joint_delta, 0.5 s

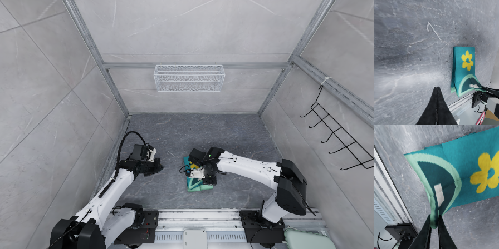R joints 58 101 76 -68 1 -27, 166 -49 90, -3 -5 -100, 99 -10 -2, 11. L joints -8 63 36 -39 25 -24, 228 204 96, 31 -47 -83, 11 -85 52, 0. Camera -47 64 799, 64 0 -77, 0 -100 0

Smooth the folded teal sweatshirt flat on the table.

R514498440585499520489 L508502507496502519500
